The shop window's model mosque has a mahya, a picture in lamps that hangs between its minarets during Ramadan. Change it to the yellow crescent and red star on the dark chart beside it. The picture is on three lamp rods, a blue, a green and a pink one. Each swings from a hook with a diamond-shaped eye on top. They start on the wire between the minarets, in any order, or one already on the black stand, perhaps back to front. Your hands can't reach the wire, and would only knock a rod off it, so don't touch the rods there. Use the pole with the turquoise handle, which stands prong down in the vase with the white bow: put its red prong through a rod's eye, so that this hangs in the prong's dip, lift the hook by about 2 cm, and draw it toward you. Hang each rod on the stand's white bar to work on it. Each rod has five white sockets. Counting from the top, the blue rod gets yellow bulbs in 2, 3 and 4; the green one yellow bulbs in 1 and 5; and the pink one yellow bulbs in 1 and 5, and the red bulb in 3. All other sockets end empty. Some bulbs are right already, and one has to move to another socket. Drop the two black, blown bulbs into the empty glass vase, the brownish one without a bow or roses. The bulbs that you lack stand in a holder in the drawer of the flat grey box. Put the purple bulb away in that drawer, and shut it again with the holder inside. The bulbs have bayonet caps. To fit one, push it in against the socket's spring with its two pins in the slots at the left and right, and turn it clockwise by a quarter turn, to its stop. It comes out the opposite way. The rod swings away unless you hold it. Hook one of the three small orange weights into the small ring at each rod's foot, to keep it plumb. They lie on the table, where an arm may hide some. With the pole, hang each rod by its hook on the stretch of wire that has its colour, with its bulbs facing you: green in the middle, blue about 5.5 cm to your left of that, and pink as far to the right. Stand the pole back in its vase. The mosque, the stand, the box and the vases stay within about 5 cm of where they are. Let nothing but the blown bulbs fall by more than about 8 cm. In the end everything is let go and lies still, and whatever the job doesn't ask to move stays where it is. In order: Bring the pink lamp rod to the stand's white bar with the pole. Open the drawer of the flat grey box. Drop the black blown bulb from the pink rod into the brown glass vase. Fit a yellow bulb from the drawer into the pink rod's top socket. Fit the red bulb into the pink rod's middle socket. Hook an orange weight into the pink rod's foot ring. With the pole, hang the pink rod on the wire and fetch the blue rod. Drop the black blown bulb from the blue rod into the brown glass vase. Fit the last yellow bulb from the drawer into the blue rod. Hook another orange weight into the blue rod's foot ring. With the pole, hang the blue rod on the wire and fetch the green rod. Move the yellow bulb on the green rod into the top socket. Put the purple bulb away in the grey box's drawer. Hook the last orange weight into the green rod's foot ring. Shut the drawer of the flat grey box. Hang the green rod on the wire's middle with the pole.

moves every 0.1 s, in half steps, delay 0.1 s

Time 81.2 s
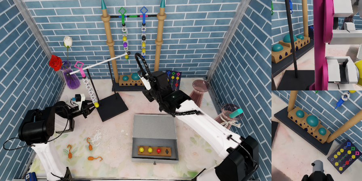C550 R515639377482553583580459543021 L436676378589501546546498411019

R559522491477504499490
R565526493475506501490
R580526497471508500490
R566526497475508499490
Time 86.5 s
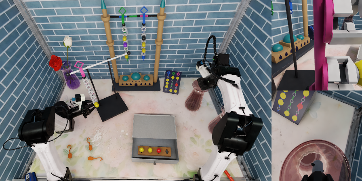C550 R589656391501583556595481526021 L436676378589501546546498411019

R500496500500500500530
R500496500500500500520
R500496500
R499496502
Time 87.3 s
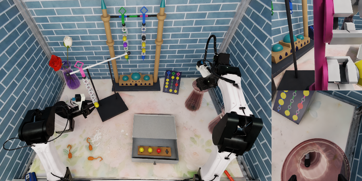C550 R589654390502583555595482525050 L436676378589501546546498411019

R424470481493534508492
R427512457484538510495
R439522440483542509500
R447520427484544510500
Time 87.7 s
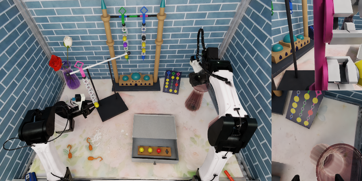C550 R575649389503585553598487515042 L436676378589501546546498411019

R451514422489542509500
R450512424491542510500
R449516426489540507500
R465514443492534506500
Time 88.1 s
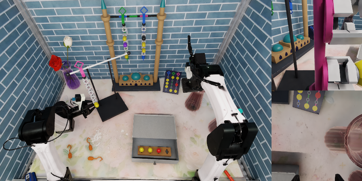C550 R565652378506589545600493500042 L436676378589501546546498411019

R465518443490534505500
R462520438490534505500
R453522429488536505500
R464514441493528504500
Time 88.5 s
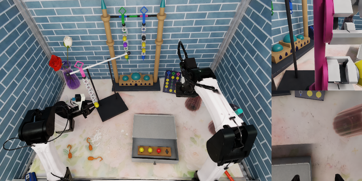C550 R557655371507592539599498487042 L436676378589501546546498411019

R467514442493532504500
R464518439491534503500
R456524430489536503500
R466518441491528501500
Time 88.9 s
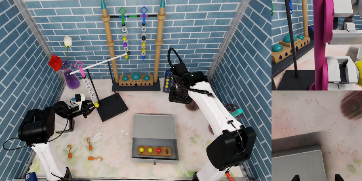C550 R548658363507594533597501475042 L436676378589501546546498411020

R468518440491530501500
R466518440491534501500
R458522431489536503500
R467518442491528501500
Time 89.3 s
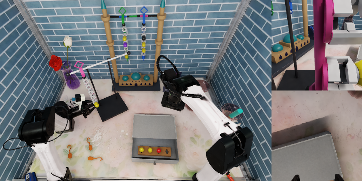C550 R539661355507596528593504464042 L436676378589501546546498411020

R471520443491530501500
R468520440491532503500
R456524430488534505500
R466520440489526503500
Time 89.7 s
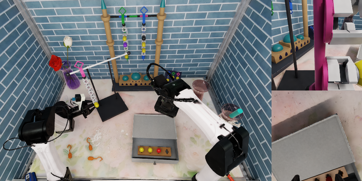C550 R531663348506597523588505453042 L436676378589501546546498411020

R466520440489528503500
R463524436486530504500
R454530430484534505500
R466526440487526502500
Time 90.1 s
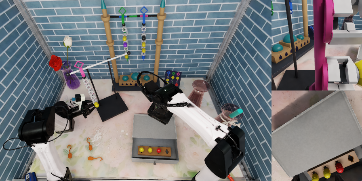C550 R522666341504598518582507443042 L436676378589501546546498411020

R466528441487528502500
R462532440485528502500
R450536432484528504500
R464534445485522500500
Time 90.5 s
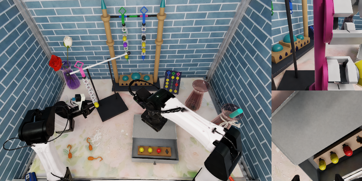C550 R513667333500599514575509434042 L436676378589501546546498411020

R463540451485522500500
R458546454487520500500
R452552452487518500500
R452562452490512499500
